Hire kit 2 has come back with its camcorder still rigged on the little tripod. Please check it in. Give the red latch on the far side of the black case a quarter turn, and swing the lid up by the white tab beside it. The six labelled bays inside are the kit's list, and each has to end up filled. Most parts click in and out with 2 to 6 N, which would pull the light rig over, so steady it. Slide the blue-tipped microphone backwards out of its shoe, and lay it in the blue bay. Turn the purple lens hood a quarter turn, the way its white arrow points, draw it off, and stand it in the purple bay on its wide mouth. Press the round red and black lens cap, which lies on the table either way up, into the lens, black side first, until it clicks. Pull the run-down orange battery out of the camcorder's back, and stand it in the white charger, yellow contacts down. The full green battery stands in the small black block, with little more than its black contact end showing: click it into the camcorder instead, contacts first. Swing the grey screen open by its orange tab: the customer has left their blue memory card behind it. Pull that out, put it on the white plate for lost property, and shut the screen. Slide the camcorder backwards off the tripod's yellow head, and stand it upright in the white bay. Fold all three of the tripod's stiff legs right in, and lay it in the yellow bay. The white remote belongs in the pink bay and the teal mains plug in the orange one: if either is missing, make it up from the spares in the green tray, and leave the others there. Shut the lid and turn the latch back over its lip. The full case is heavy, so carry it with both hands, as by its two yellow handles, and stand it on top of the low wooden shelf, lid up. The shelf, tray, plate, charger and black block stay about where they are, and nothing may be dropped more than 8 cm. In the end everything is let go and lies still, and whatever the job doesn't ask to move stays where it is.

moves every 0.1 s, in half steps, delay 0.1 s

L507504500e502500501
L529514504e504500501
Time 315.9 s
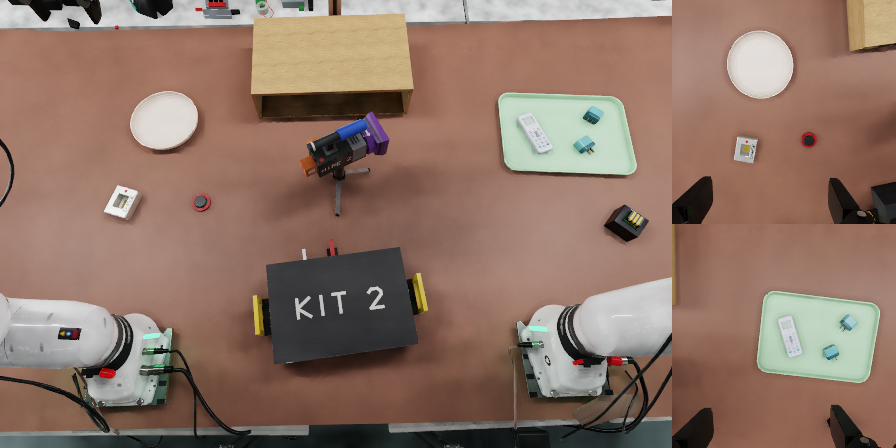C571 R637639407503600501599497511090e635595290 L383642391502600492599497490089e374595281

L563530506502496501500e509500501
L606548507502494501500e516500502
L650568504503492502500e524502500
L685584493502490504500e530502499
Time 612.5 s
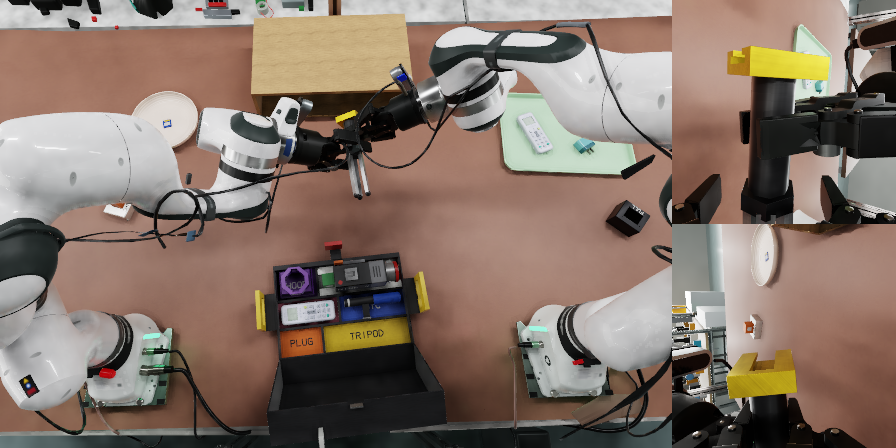C571 R505703371415550486550587507027e616602301 L516705359586550510549413506079e402600282

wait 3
L503504490
L504504481
L504506474
L504502478
L504500481
L502498484
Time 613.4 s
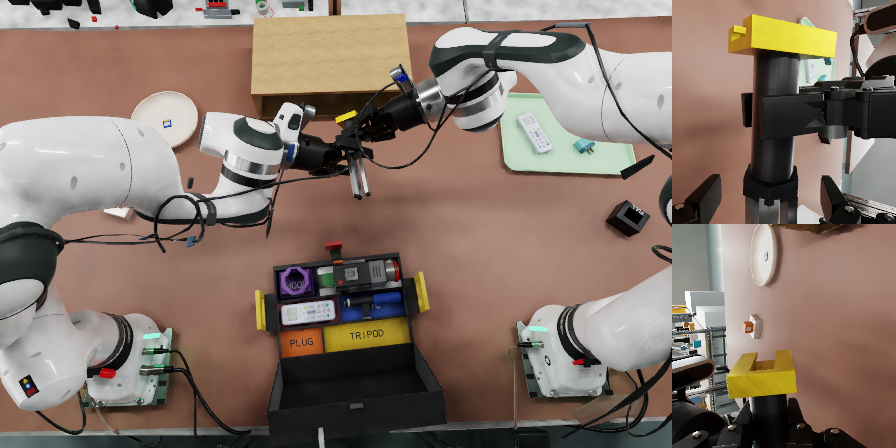C571 R505703371415550486550586507027e616602301 L516706356586551509550414505079e402600282

L504498484
L504498484501496496500
L506496482502496494500
L504496488504496495500
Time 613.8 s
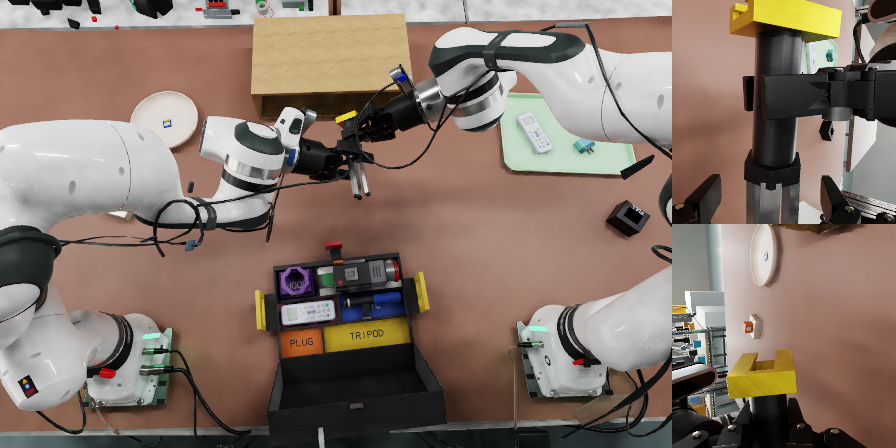C571 R505703371415550486550586507027e616602301 L517707353586551509551414506079e401600281

L502496494504496495500
L500494500504498495500
L500494503504498495500
L500494503504498495500
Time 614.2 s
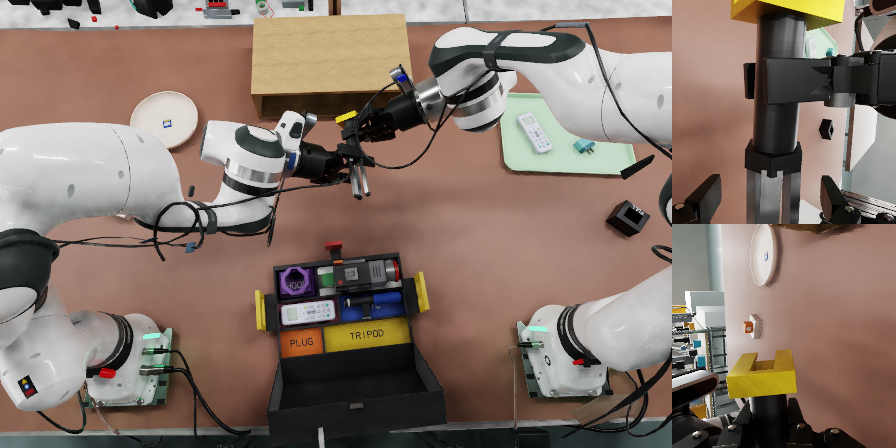C571 R505703371415550486550586507027e616602301 L517707352586551509551414506079e401600280

L500494503504498495460
L500496503502498497460
L499496502502498497460
L500496500501498498460
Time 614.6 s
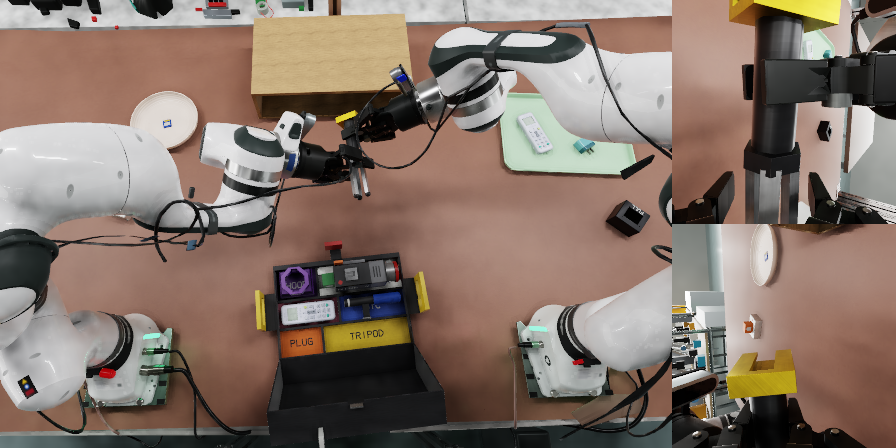C571 R505703371415550486550586507027e616602301 L517706352586550510549413506046e401600280

L500498500501500498460
L500500500500500500464
L502500501500500500465
L502500501500500500465
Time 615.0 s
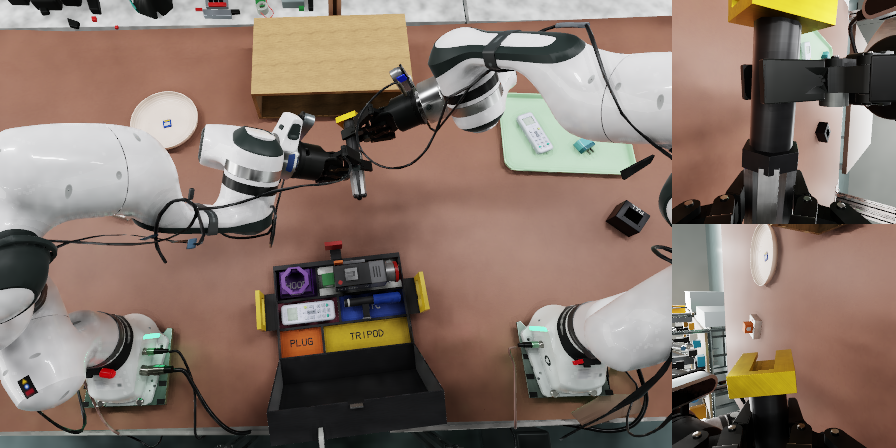C571 R505703371415550486550586507027e616602301 L517706352586549511549413505035e401599280

L502500501500500500465
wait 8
L502500501500500500532
L502500501500500500532
L503500500500500500532
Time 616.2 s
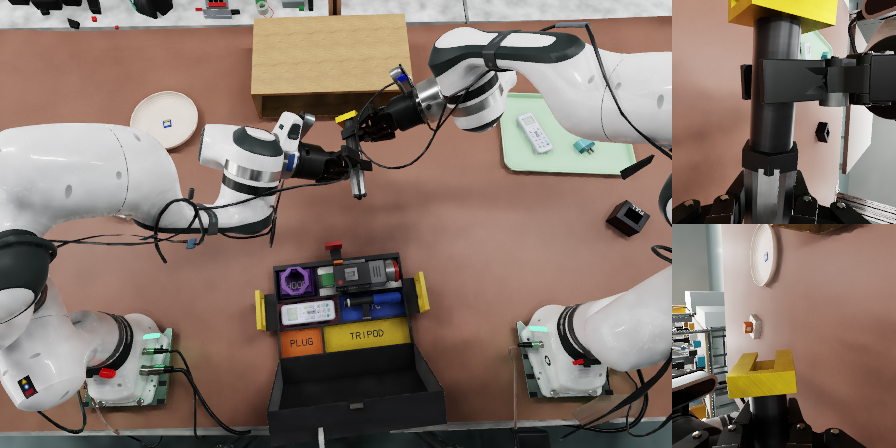C571 R505703371415550486550586507027e616602301 L517706352586549511549413505040e401599280

L502500501500500500523
L502500501500500500511
R501504498
R501504498
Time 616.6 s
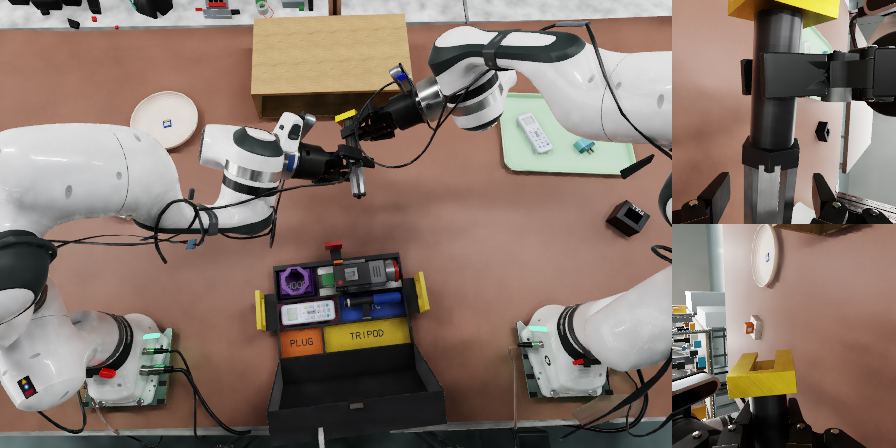C571 R504703371415550486550587507027e616602301 L517706352586549511549413505067e401599280

hold
hold
hold
hold
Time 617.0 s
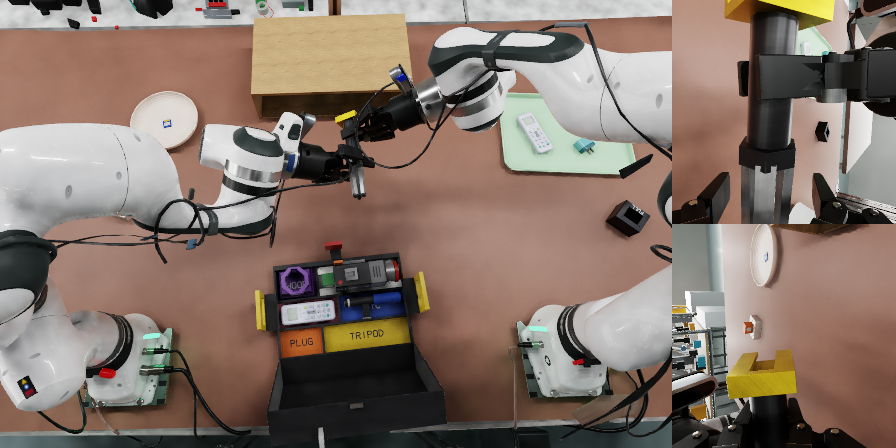C571 R504703371415550486550587507027e616602301 L517706352586549511549413505067e401599280

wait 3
L478490499
L456478496
L437466492
L421458483
R508508486509496494490 L410460475501506508500
R515518472518490488490 L404464473504510515500
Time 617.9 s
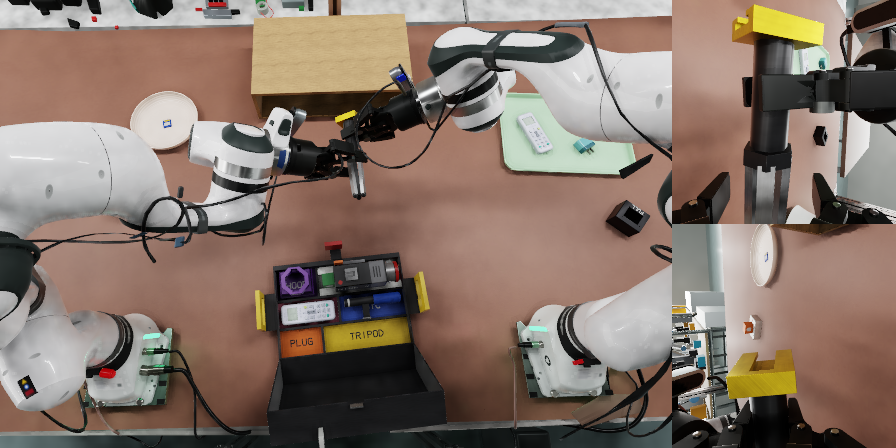C571 R504703371415550486550587507027e616602301 L512702353586549513549413505067e397597278

R522530452531482481490 L398476474509514526500
R531538436539478474490 L398486478514516535500
R534536421543474472490 L396492480516518539500
R539530412544472470490 L398496481517520542500
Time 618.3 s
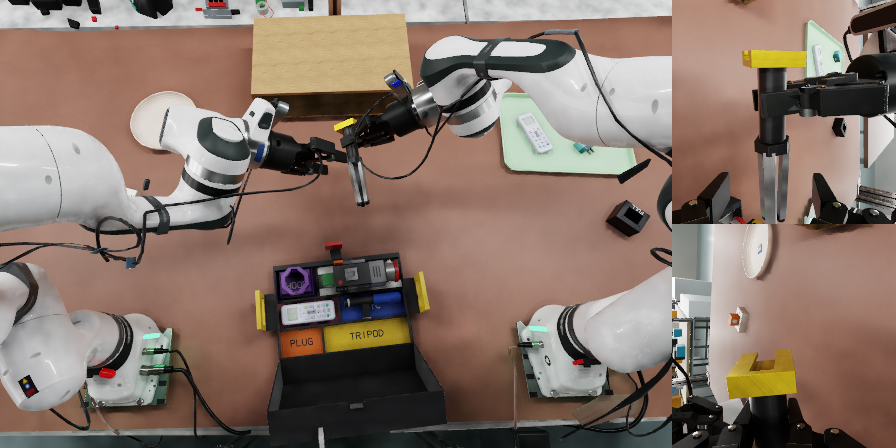C571 R505709366421559486555580523027e615601299 L498699352579561510561421495067e386594272

R537522408544470470490 L400498482517522542500
R538518406544468470490 L398498484517522542500
R534516409543468472490 L397498485517524542500
R533514410540468472490 L397498482516524543500
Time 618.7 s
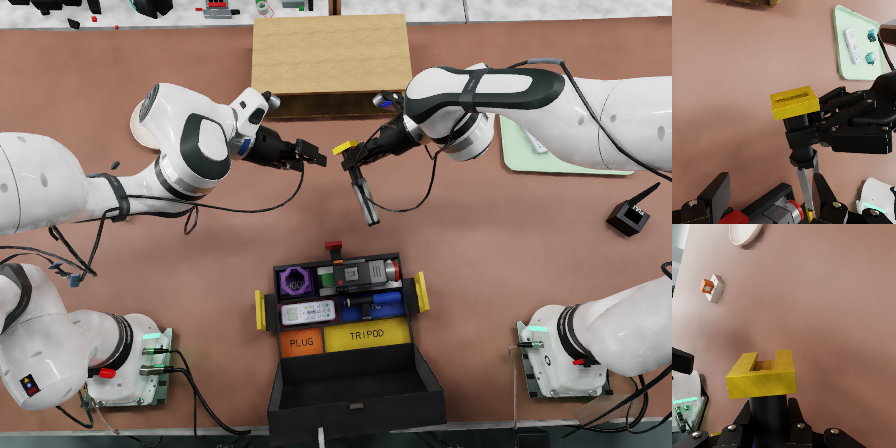C571 R506713356430570486560568543027e614599293 L487699351567574508574435482067e380592268

R531514412537468472490 L399498479511526543460
R530512413534468473490 L400498478511526543460
R526510415531470473490 L399498479510528541460
R524508416530472475490 L398500481508528543476
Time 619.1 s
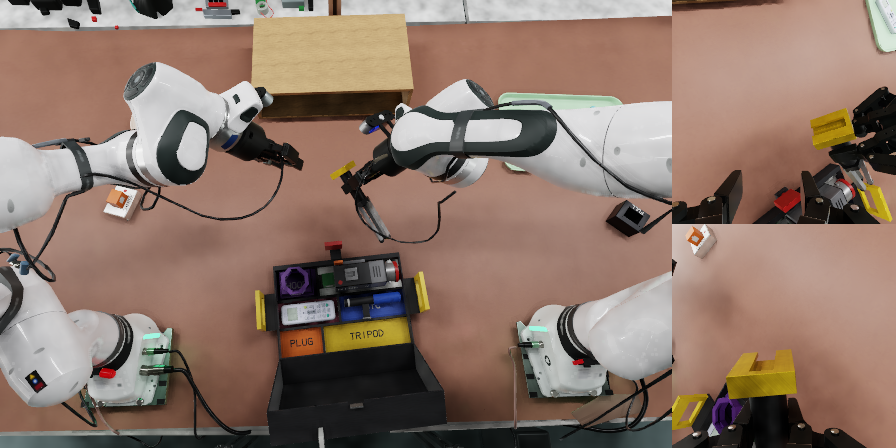C571 R506716344442580487558552563027e615597287 L474698351551586505582453467042e374592264

R522508418529472477490 L397500482507530545491
R521508419529472477490 L397500485507528545500
R521508419526474477490 L399496489507530545500
R520508421525474479490 L401494493506530543500
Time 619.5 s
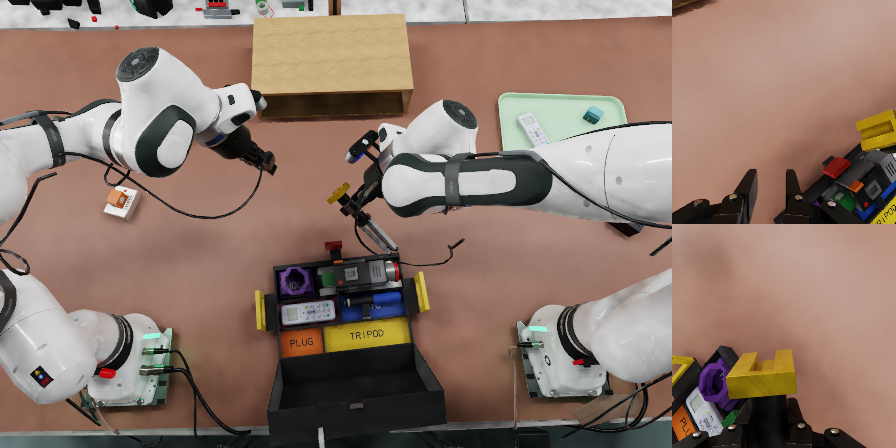C571 R506718332453588489552537577027e614596282 L461699349534594502583471453025e371592260

R519508422524474480490 L403494494504530545500
R519510425524474480490 L401494498503530547500
R518510427521474481490 L405494498503530544500
R517510426521474481490 L411492500501530540500
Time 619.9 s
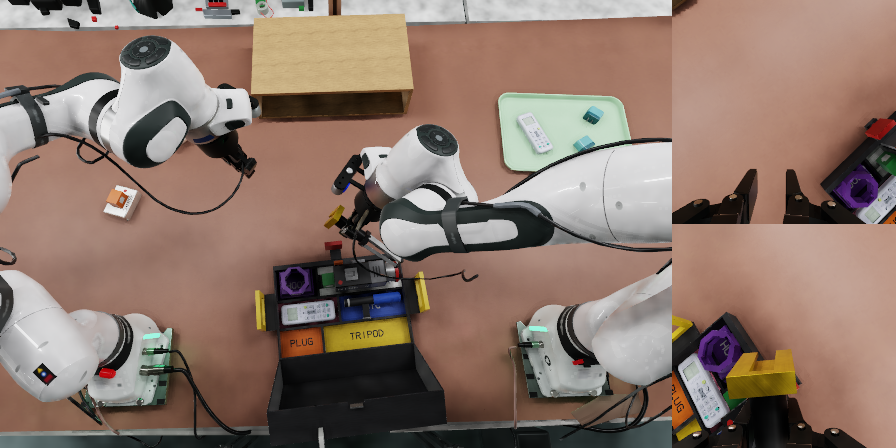C571 R505721320464593491543525587027e614595279 L449699347515599499579488440025e369592258

R517512426518474481490 L433492504502522528500
R518514424516474482490 L454492506503514520500
R518518424514474481490 L468494507503508512500
R518520424514474481490 L474496506505504511500
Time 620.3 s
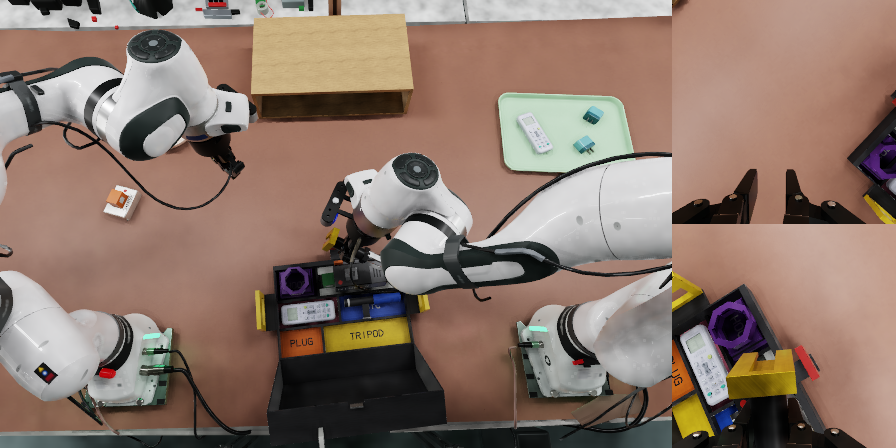C571 R505723309474596494533515593027e613595277 L442699347504600498574495433025e370592258

R515524424511474481490 L475496504503504510500
R511528424510474483490 L475496504503504510500
R508532427508474481490 L480494503501502508500
R505534427508474481490 L488494503
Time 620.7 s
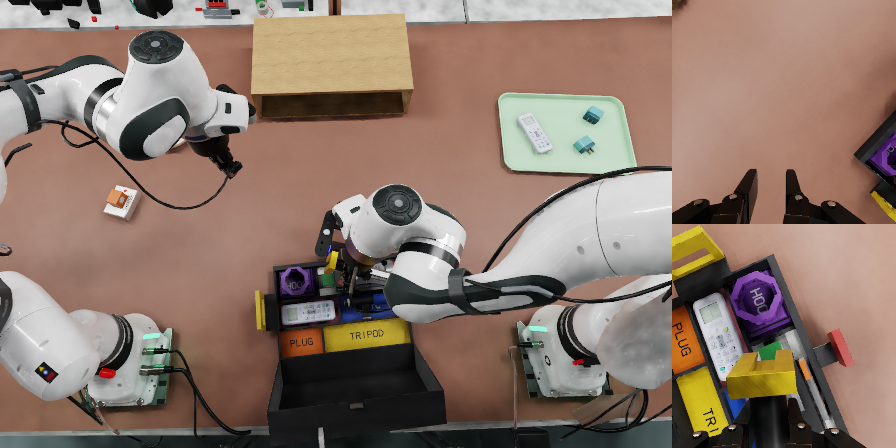C571 R506726298483598496522507597027e612595276 L440699347501600498573498432025e370592258

R501534427506474482490 L494496501
R495534428506476482490
R494534429504476484490
R494536429504476484490
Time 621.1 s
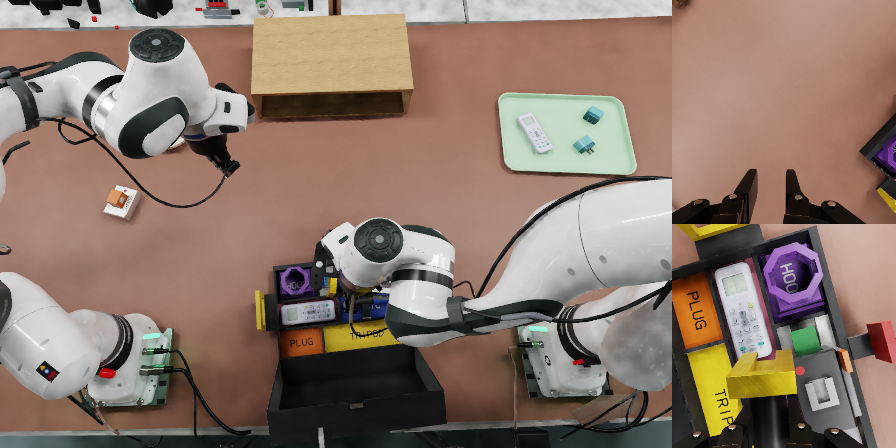C571 R507731287492600498510503599027e608597277 L439698348499600499573500431025e370592257

R497536429504476484490
R497538429503476482490
R498536434502478484490
R498532442502482487490
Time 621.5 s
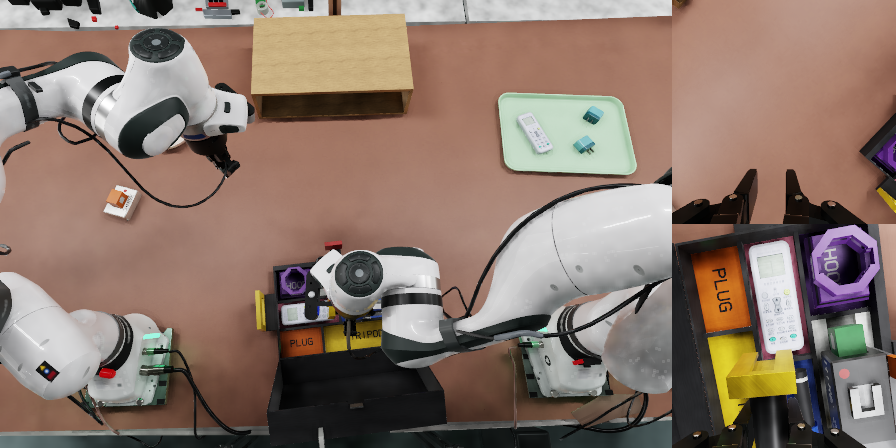C571 R507736277499600499500501600027e603599278 L439698348499600499573500431025e370592257

R498528452504484488490
R499520467503488492490
R498516472503490492490
R499512477503492492490
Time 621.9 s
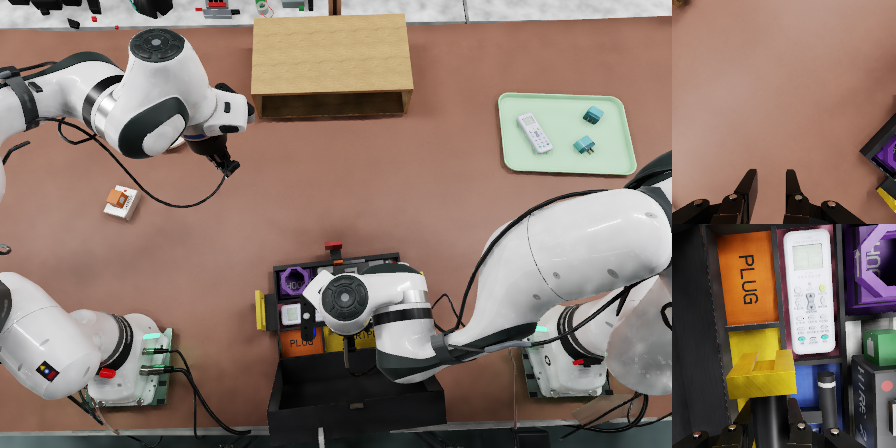C571 R507740270504600499493501600027e598602279 L439698348499600499573500431025e370592257

R500510480503492492490
R501510478502492494490
R501510478504492495490
R501512478504490495490
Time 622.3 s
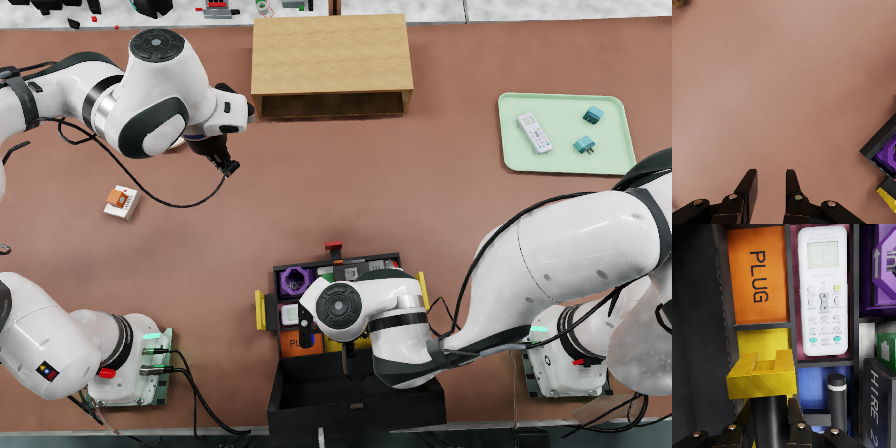C571 R507742267506600499491501600027e596603280 L439698348499600499573500431025e370592257

R501512478504490495490
R500508483504492495490
R501504488504496495490
R500502493
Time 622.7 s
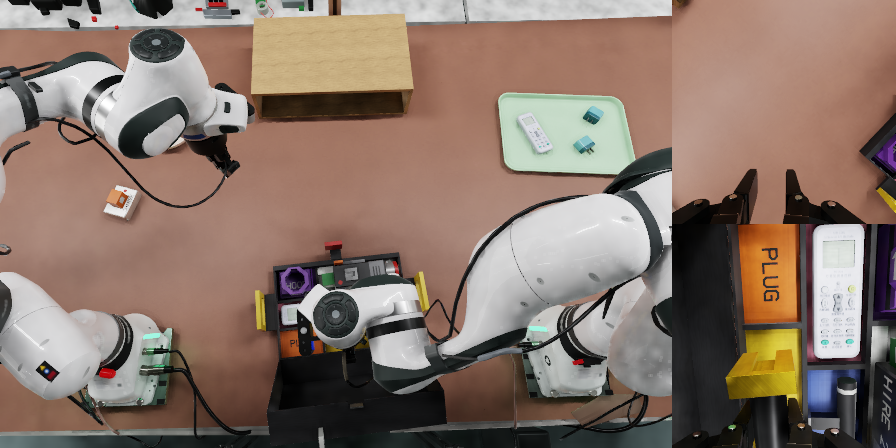C571 R507743265508600500488501599027e595604280 L439698348499600499573500431025e370592257

hold
hold
hold
hold
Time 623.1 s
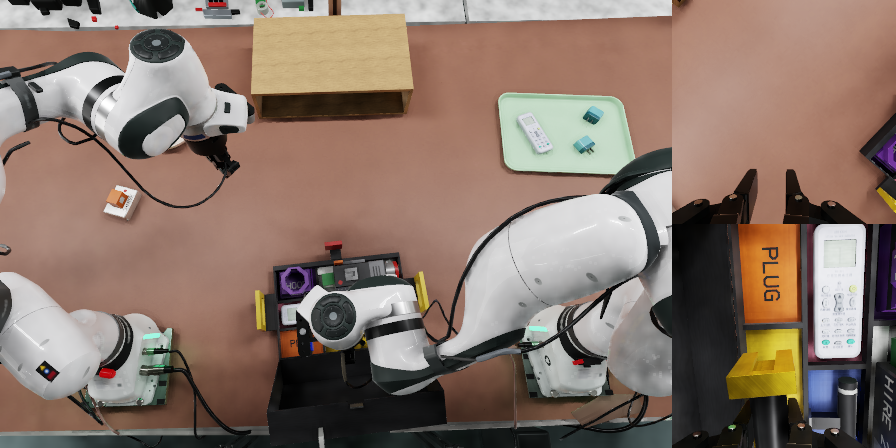C571 R507743265509600501488500599027e594604280 L439698347499600498573500432025e370592257

hold
hold
hold
hold
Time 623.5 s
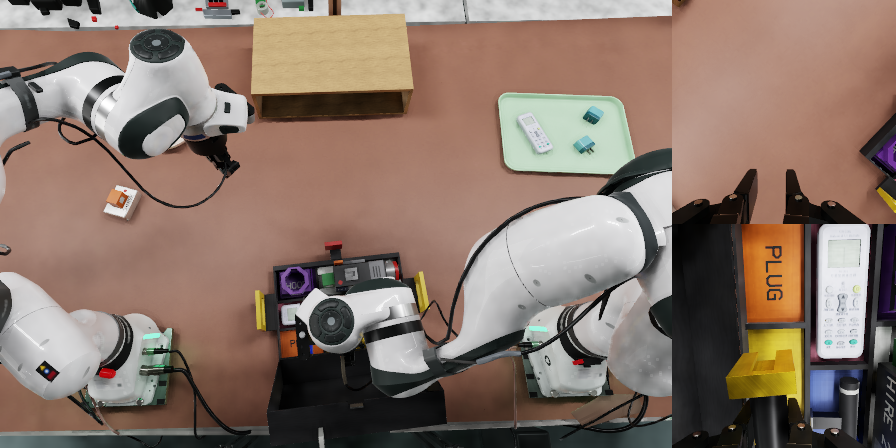C571 R507743264509600501487500599027e594605280 L439698347499600498573500432025e370592257

hold
R499520504498504506490
R498542506499510512490
R496554505498510513490
R504562505497508510490
R506560505497504508490
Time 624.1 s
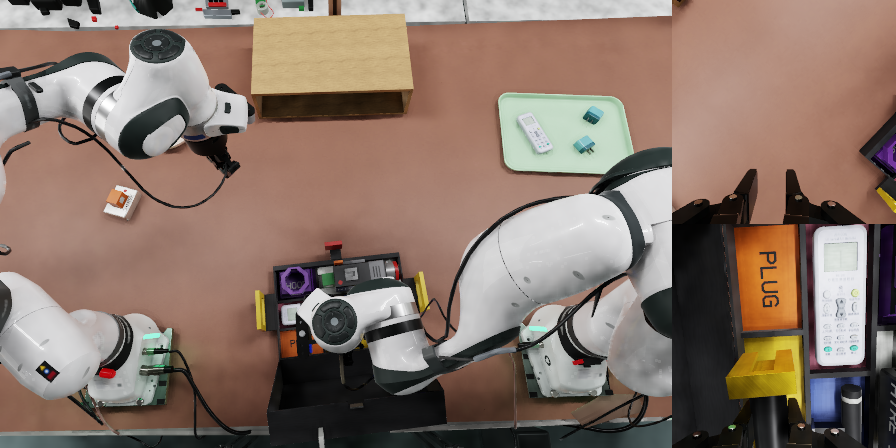C571 R506748264506600501491500600027e591606282 L439698347499600498573500432025e370592257

R506556502498502506490
R504546501500502507490
R504540501
R504534501
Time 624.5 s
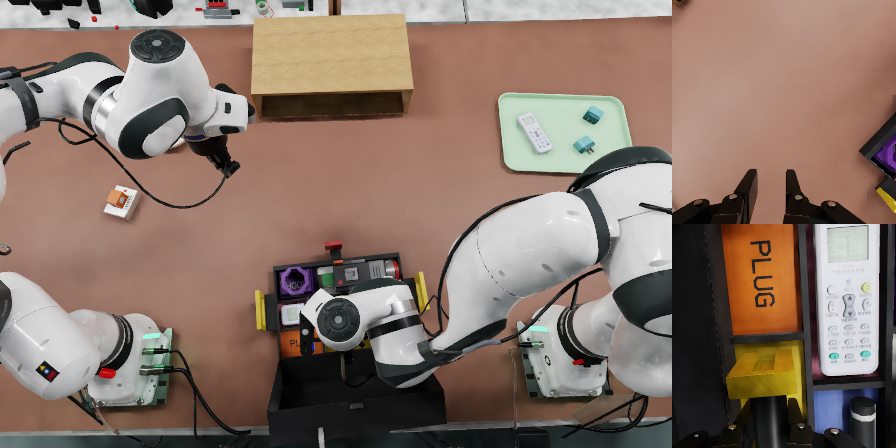C571 R506755265505600500492500600027e588609284 L439698347499600498573500432025e370592257

R504530501
R503520502
R503512502
R500506503
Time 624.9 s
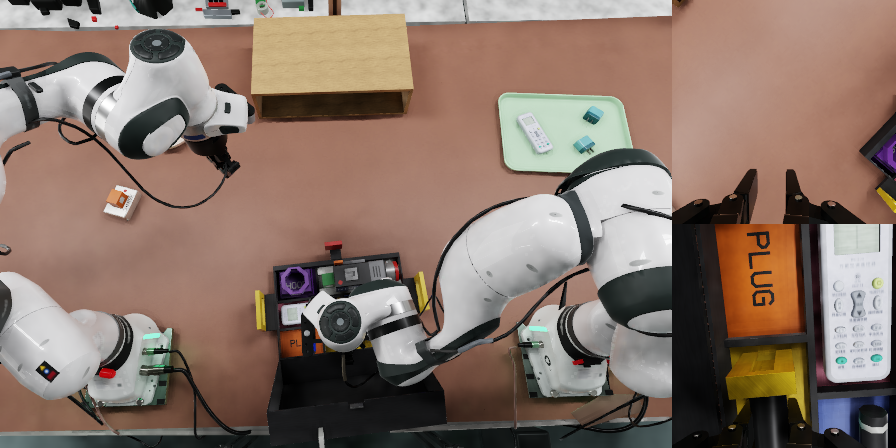C571 R506759264505600500492500600027e586611284 L439698347499600498573499432025e370592257

hold
hold
hold
R503500502500500503514
